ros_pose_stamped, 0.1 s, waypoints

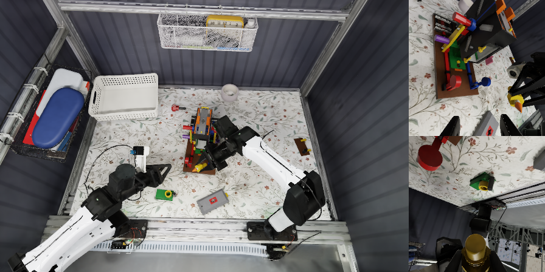R 205 -9 186, -25 69 -68, -82 -53 -23, 26. L 194 125 204, 64 -64 -41, -27 -70 66, 41. Camera -100 -15 981, 48 -1 -88, 2 -100 2
right_pose: {position: {x: 0.2047, y: -0.0088, z: 0.1855}, orientation: {x: -0.825, y: 0.399, z: 0.287, w: 0.280}}
right_gripper: {position: 0.0256}
left_pose: {position: {x: 0.1935, y: 0.1249, z: 0.2036}, orientation: {x: 0.841, y: 0.013, z: 0.377, w: 0.389}}
left_gripper: {position: 0.0410}

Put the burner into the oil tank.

right_pose: {position: {x: 0.2043, y: -0.0067, z: 0.1796}, orientation: {x: -0.822, y: 0.394, z: 0.300, w: 0.281}}
right_gripper: {position: 0.0000}
left_pose: {position: {x: 0.1728, y: 0.0844, z: 0.2070}, orientation: {x: 0.834, y: 0.146, z: 0.281, w: 0.453}}
left_gripper: {position: 0.0411}
